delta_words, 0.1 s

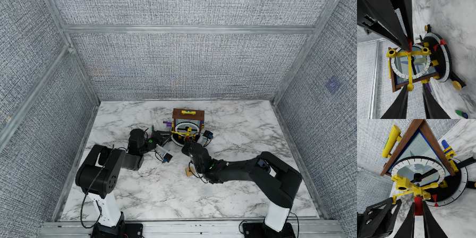R 47 769 491, -28 33 90, 71 70 -4, 15. L -44 763 517, 79 19 59, -25 97 1, 29. Camera 885, 0 78 63, 100 0 0

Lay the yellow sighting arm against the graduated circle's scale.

R left 2 down 1 near 1 ccw 1 close 15 L left 19 down 14 near 22 tipnear 4 cw 1 tipleft 1 open 1
